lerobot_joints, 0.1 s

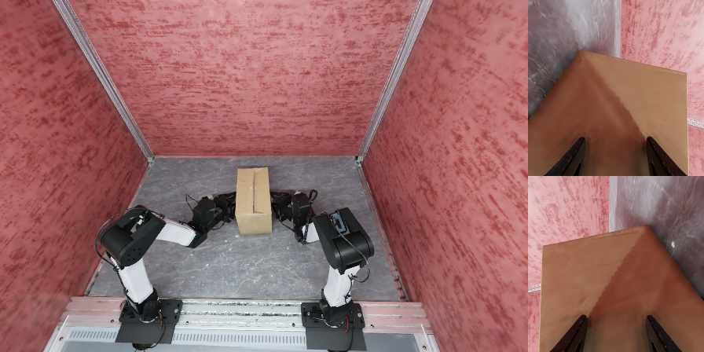R joints 18 103 34 50 -19 92, 402 -111 99, 74 60 -30, -32 -7 -94, 53. L joints -33 106 38 53 -2 -100, 398 50 102, 82 -50 -27, 31 0 95, 55. Camera -134 -109 878, 65 4 -76, 3 -100 -3
{"right_j1.pos": 18.4, "right_j2.pos": 102.7, "right_j3.pos": 33.9, "right_j4.pos": 50.3, "right_j5.pos": -19.3, "right_j6.pos": 92.1, "right_grip.pos": 56, "left_j1.pos": -33.5, "left_j2.pos": 106.1, "left_j3.pos": 37.6, "left_j4.pos": 53.3, "left_j5.pos": -1.9, "left_j6.pos": -100.2, "left_grip.pos": 57}

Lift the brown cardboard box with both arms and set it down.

{"right_j1.pos": 20.2, "right_j2.pos": 99.5, "right_j3.pos": 35.7, "right_j4.pos": 47.6, "right_j5.pos": -22.5, "right_j6.pos": 92.5, "right_grip.pos": 56, "left_j1.pos": -34.7, "left_j2.pos": 102.2, "left_j3.pos": 38.5, "left_j4.pos": 50.2, "left_j5.pos": 1.4, "left_j6.pos": -99.8, "left_grip.pos": 57}
